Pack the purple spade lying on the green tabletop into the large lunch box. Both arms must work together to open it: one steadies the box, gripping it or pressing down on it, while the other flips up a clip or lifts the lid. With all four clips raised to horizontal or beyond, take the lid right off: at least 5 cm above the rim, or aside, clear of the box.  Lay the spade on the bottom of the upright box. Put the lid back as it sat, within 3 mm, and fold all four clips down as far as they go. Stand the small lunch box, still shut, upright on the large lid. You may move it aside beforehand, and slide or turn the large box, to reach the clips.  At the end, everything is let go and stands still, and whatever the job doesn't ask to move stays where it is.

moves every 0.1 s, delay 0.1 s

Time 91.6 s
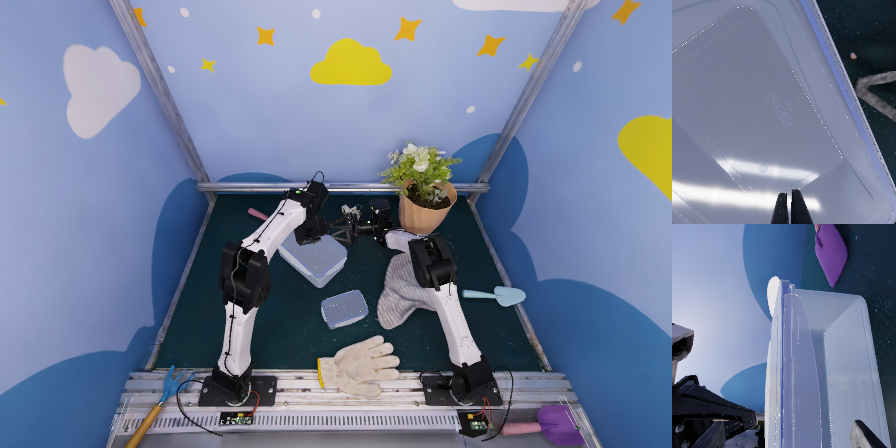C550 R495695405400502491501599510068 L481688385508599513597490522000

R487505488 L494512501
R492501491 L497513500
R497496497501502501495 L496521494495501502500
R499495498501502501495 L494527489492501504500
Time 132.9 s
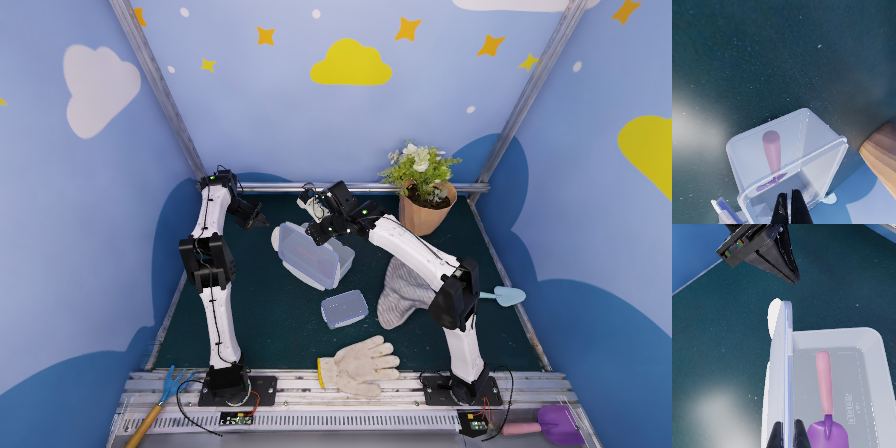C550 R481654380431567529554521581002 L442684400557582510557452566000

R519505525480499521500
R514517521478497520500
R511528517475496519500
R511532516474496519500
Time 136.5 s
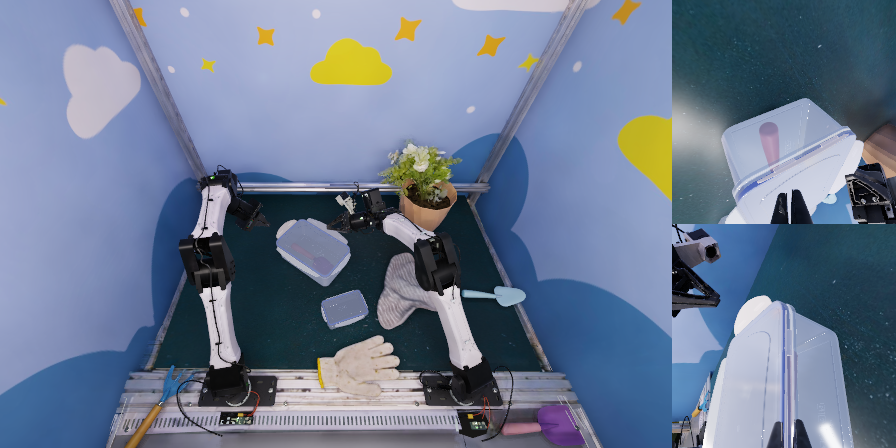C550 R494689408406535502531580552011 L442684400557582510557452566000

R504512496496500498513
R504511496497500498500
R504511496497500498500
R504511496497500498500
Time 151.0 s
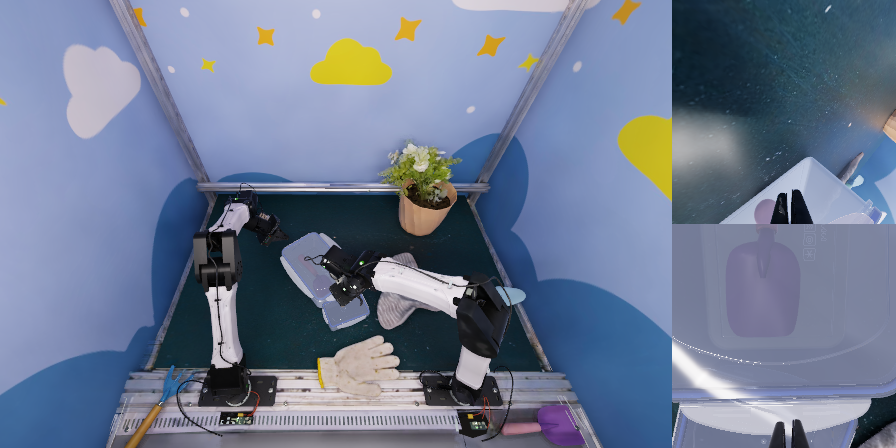C550 R506691345483596522575499566000 L456704401566574508564438546000

R495504493501500505500 L495486511505498503500
R493499494502500506500 L496488510505498502500
R491495495503501508500 L497490507504499501500
R489489499503501509500 L498493504
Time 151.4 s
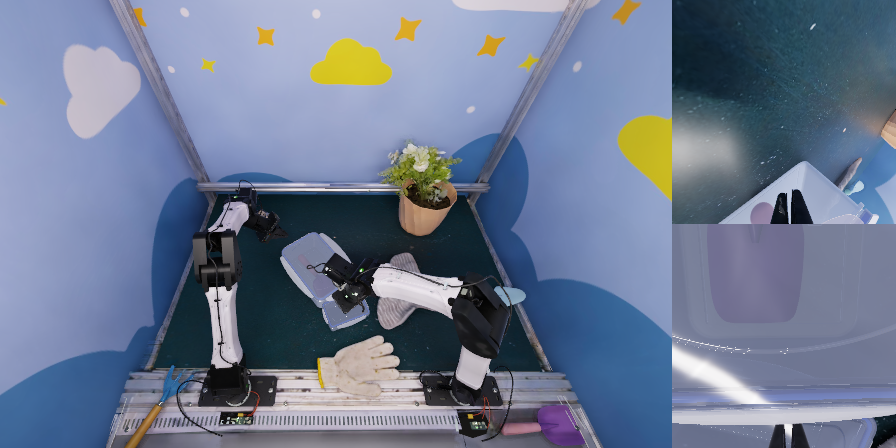C550 R508697342484596521575498566000 L455702403565575511565438544000

R488489501503501508500 L499497502
R483487506504501508500
R479486511505501509500
R476486516504501508500
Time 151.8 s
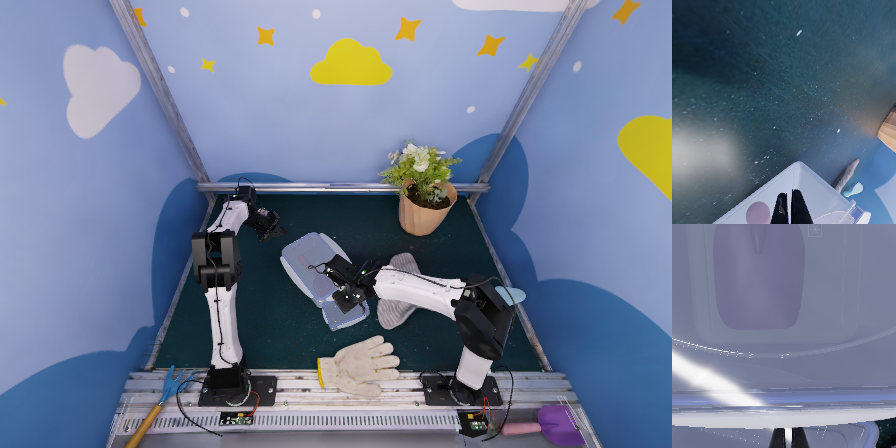C550 R507697343481595523575500566000 L455701404564576512565438544000

R473487521504500507500
R471487525504500507500
R473487523503500507500
R479487520503500506500
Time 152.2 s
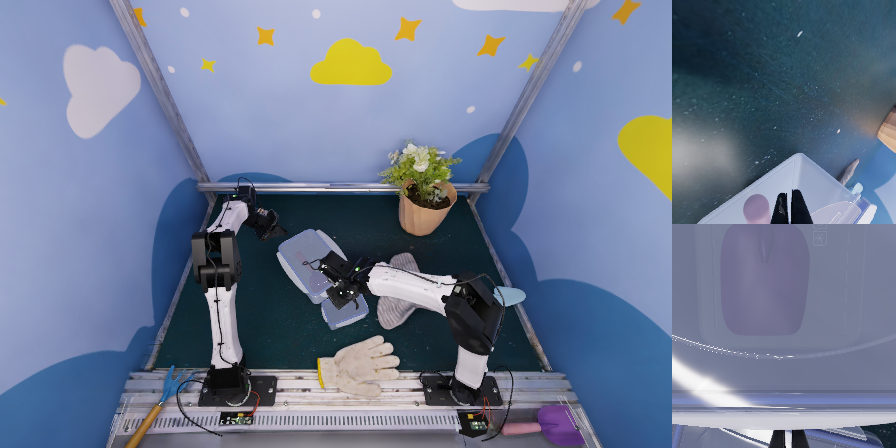C550 R502697347479595524575500566000 L455701404564576512565438544000

R481487518502500506500
R482487516502500505500
R482487515502500505500
R484486514502500505500
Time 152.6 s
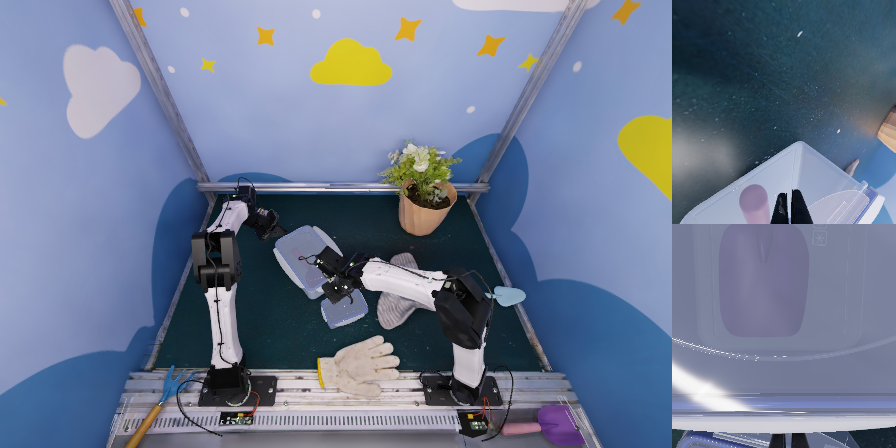C550 R499698351479595524576500566000 L455701404564576512565438544000

R487484512502500506500
R490485508501500505500
R492487505500500504500
R493488503499499503500
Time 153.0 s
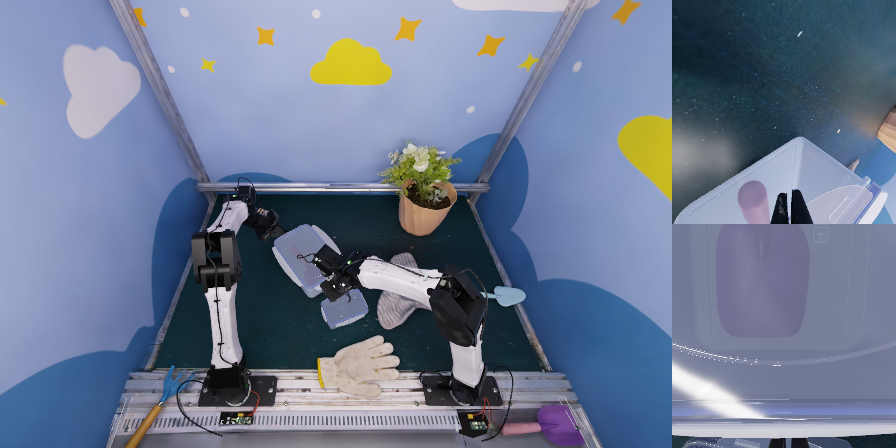C550 R498698352480595524576500566000 L455701404564576512565438544000

R493488504
R492487504500500503500
R492486505501500504500
R491485505501500504500
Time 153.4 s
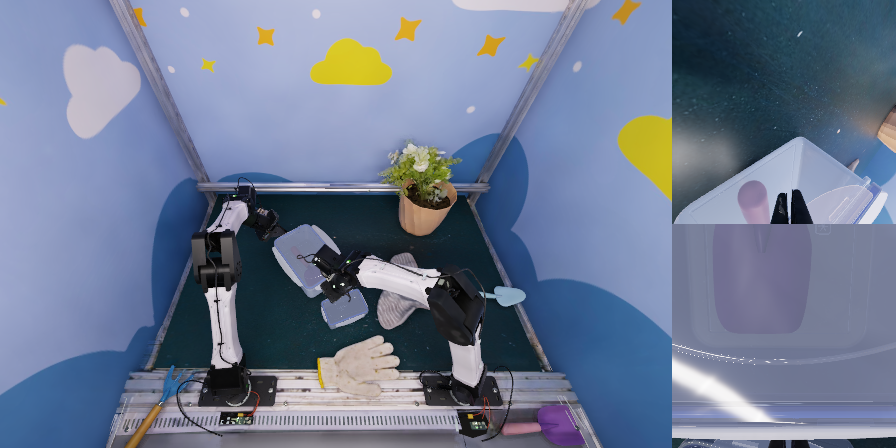C550 R499699351481596522575500566000 L455701404564576512565438544000

R491485505502500504500
R491485505502500504500
R492487505501500504500
R494491503501500503500
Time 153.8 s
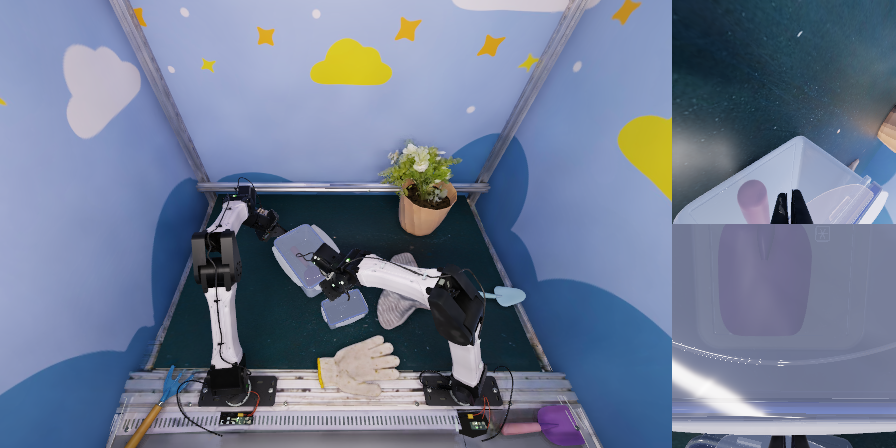C550 R497697352479595523575501566000 L455701404564576512565438544000

R496493502
R498496502
R498497502
R498496502
R498497502
R499497502
R499497502
R499497502
R499497502
R499497502
R499497502
R499498501
R499498501
R499498501
R499498501
R499498501
R499498501
R497501499500501501500 L501502496
R494504497500502500500 L503503493500502500500
R491503502501502501500 L505503490498502500500
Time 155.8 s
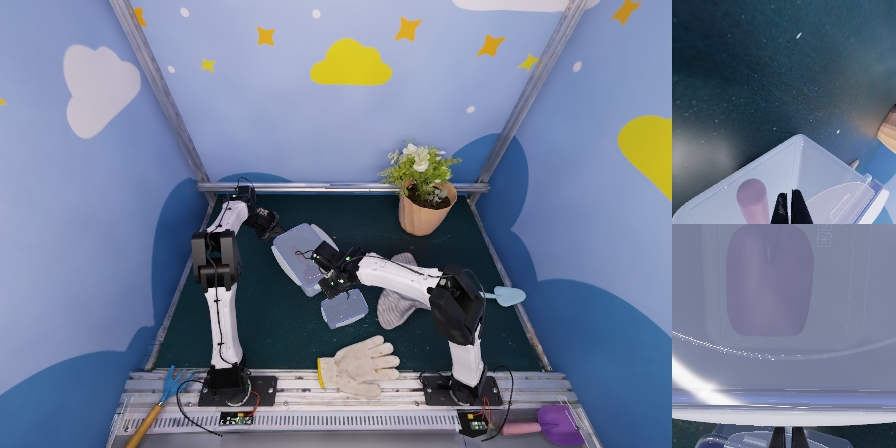C550 R497696352478595523575502566000 L455701404564575513565437543000

R487503507502502502500 L507502487497502499500
R483500515504502504500 L510500484495503498500
R479500519506501505500 L513500481493504497500
R481502520506501504500 L517499477491504496500
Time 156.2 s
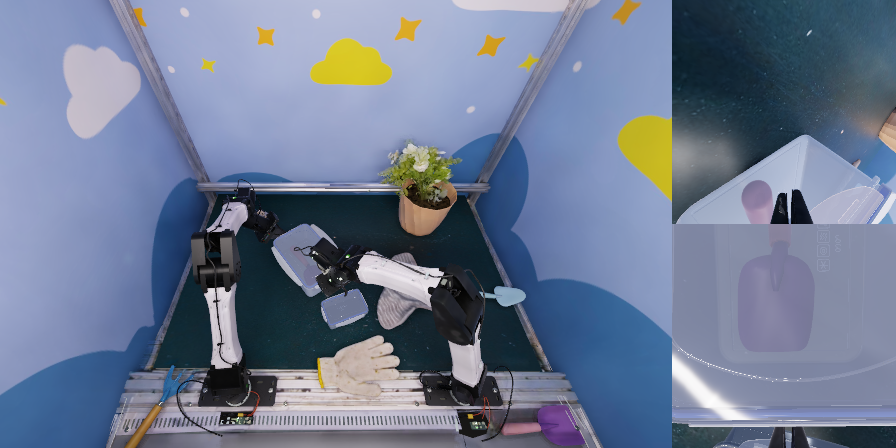C550 R494693355474593525576503565000 L455702403565575513564437544000

R479500523508502506500 L520499473489505495500
R478499524509502507500 L521499472488505494500
R475496528510502509500 L524499468487505494500
R473494530512502510500 L526499466486505493500
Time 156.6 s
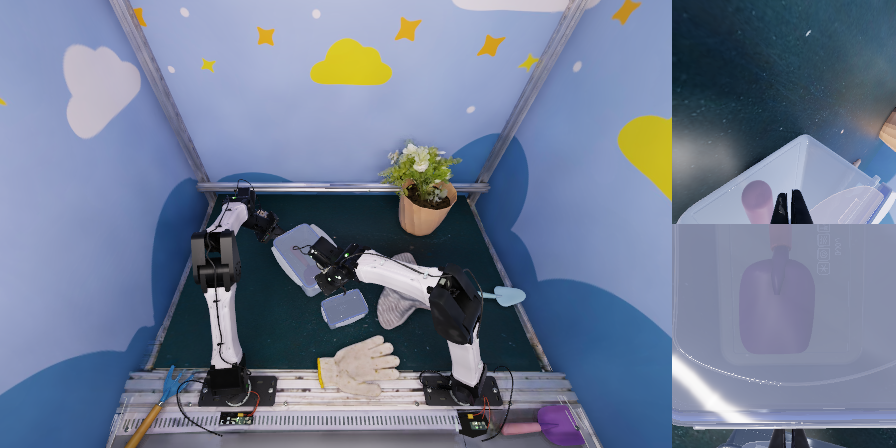C550 R494693355475594525576503565000 L454702403565575513564437544000

R471492532513502511500 L527499464484505492500
R470490534513503512500 L529499462484506492500
R468489536514503513500 L530499460483506492500
R468489536514503513500 L530499460483506492500
R467487538515503514500 L532499458482506491500
R465485540516503515500 L533499457481506491500
R465484540516503515500 L534499456480506491500
R464484540516503515500 L534499456480506491500
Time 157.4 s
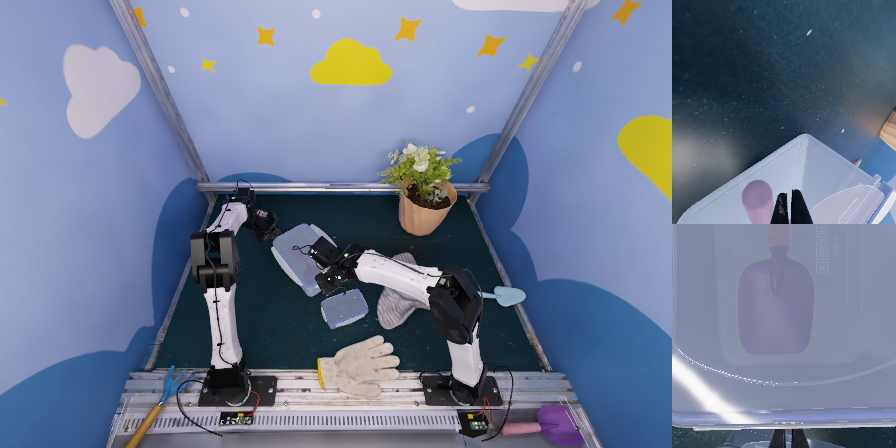C550 R494693355476594525576502565000 L454702403565575513565437544000

R464484540516503515500 L534499456480506491500
R465484540516503515500 L534499456480506491500
R465484540516503515500 L534499456480506491500
R464484540516503515500 L534499456480506491500
R464484540516503515500 L534499456480506491500
R464484540516503515500 L534499456480506491500
R464484540516503515500 L534499456480506491500
R473492529512502511500 L526498467485505493500
R481500519508501507500 L517498477489503495500
R483501517507501506500 L516498480490503496500
R491509506502500501500 L509498490495502498500
R500516496498500497500 L501498500499501500500
R501518494497499496500 L499498502500501501500
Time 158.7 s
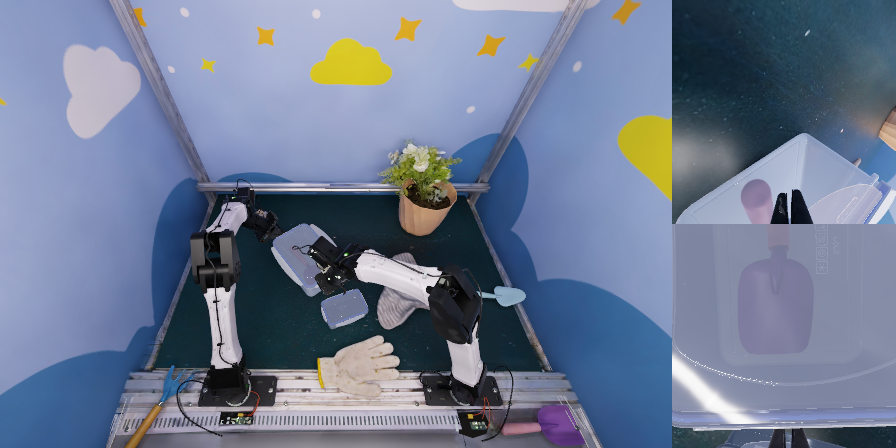C550 R494693355476594525576502565000 L454701403565575513565437543000

R506517488497499496500 L495500508
R512517481497500496500 L490503513
R515515477496500495500 L487505517
R517508478496500495500 L484508515497501500500
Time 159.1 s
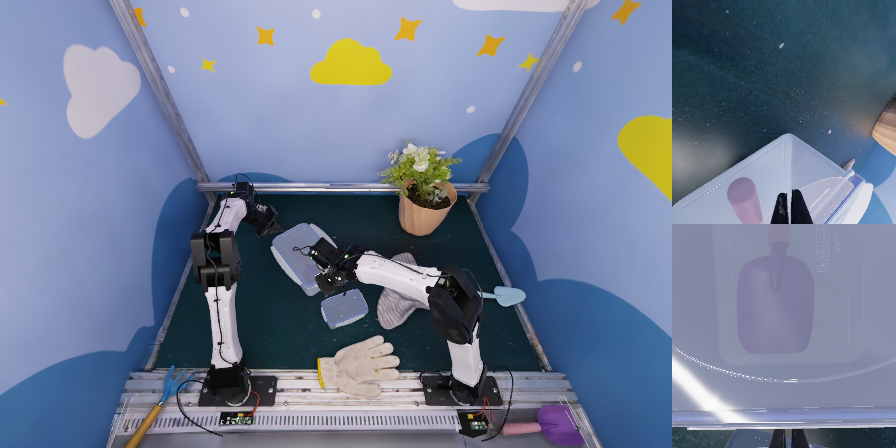C550 R495695354476594525577503564000 L453697408564575515565436541000

R513488479497500496500 L488496505495501500500
R514475478497499496500 L493482497495501500500
R511469495495499499500 L506467480494500505500
R505466515494499503500 L515459467493498510500
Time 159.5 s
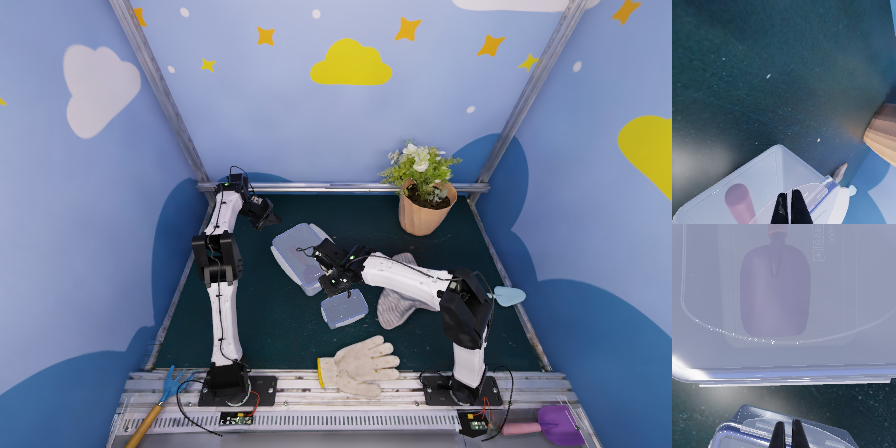C550 R496687352473593526577504564000 L450690412564575516565436541000

R500468530492499507500 L518461455492496514500
R502477537490499507500 L521455451495495517500
R501499530488497504500 L514469452497494517500
R498516521486494502500 L504488454497493517500
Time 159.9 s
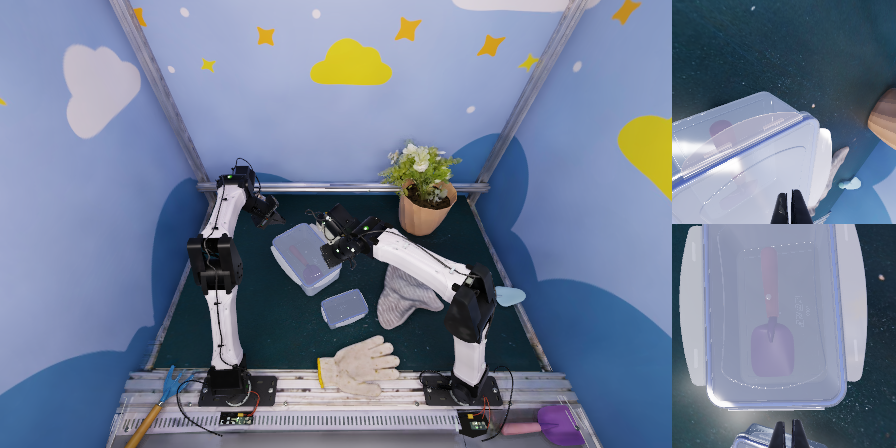C550 R495667370459586531577515562000 L458676396555583512571446545000

R497524513486494501500 L497505462497493515500
R496529514486494502500 L495514467498493515500
R495530516488495503500 L495515469500493514500
R494532517488495503500 L497513468501494514500
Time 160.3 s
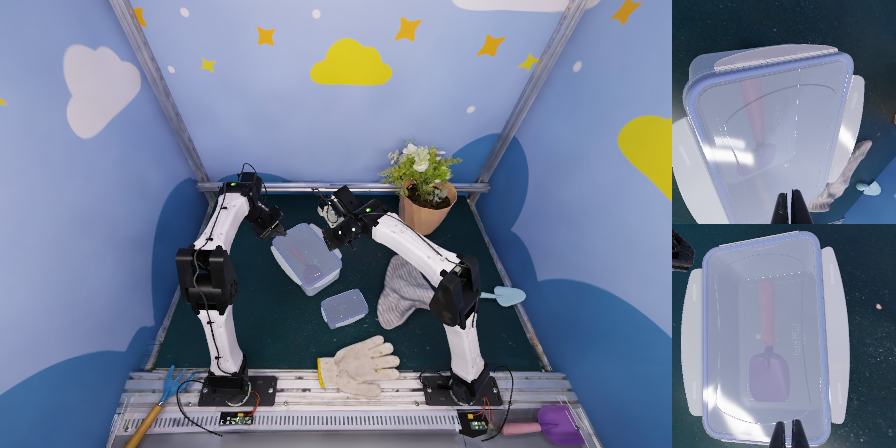C550 R494669380452584526575523562000 L459679381545589509575458551000

R495532510489496502500 L498507479503496511500
R494531507490496502500 L496504485504496510500
R494530505490496501500 L495506488504496510500
R493529507492496502500 L495509485502496510500
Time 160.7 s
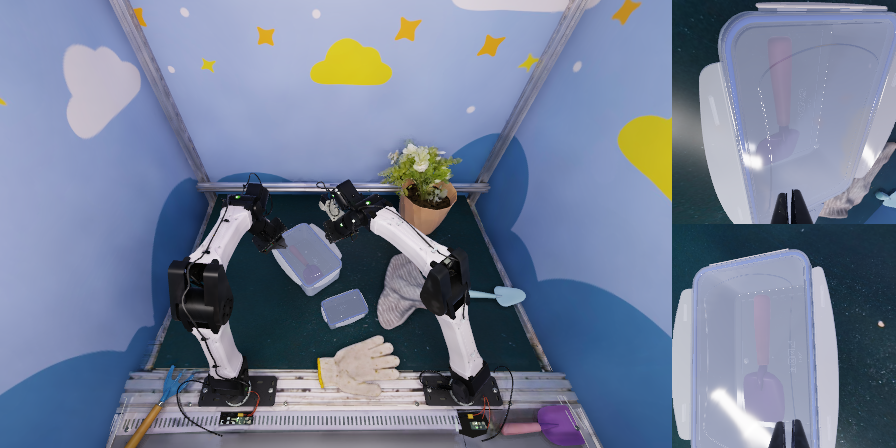C550 R493672386448582522573529562000 L460680372538592510577463553000

R495529506492496501500 L496506487502496509500
R497530502491497500500 L496505491502496508500
R496528501492497500500 L495504493502497507500
R497527499492497500500 L495505493502497506500
